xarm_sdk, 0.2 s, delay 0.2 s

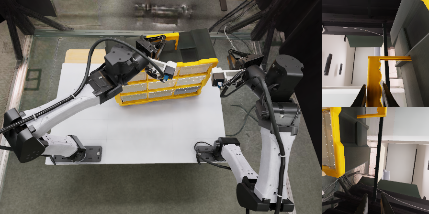R 248 -250 401, 88 37 -30, 29 9 95, 16. L 313 -37 377, 73 -69 -4, -5 1 -100, 21. Camera -127 1 934, 35 -5 -93, -1 -100 5
right.set_servo_cartesian([247.9, -249.9, 401.0, 107.6, -1.7, 112.4])
right.set_gripper_position(151)
left.set_servo_cartesian([313.1, -37.2, 377.3, -92.3, -1.5, -133.3])
left.set_gripper_position(193)

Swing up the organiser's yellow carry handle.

right.set_servo_cartesian([247.9, -249.8, 401.0, 107.7, -1.7, 112.6])
right.set_gripper_position(555)
left.set_servo_cartesian([311.5, -35.9, 377.0, -92.6, -1.9, -133.6])
left.set_gripper_position(412)
